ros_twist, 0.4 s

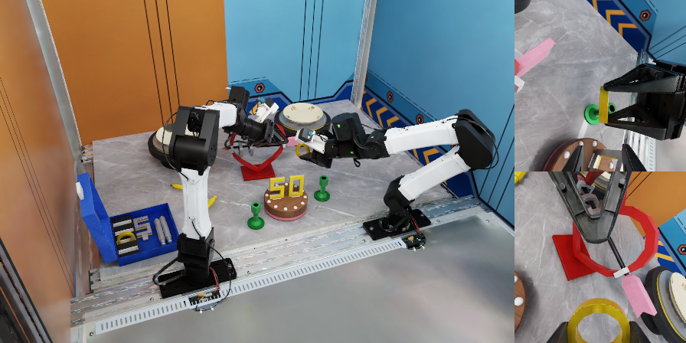R 254 -107 154, 76 48 -43, 64 -50 58, 47. L 275 -35 188, -10 -86 -51, -75 -27 61, 32. Camera -760 404 920, 75 -26 -60, -33 -94 0

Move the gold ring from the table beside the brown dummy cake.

right_twist: {linear: {x: 0.003, y: -0.003, z: -0.003}, angular: {x: -0.03, y: 0.01, z: -0.01}}
right_gripper: {position: 0.001}
left_twist: {linear: {x: 0.001, y: -0.006, z: 0.000}, angular: {x: -0.03, y: -0.01, z: -0.01}}
left_gripper: {position: 0.032}
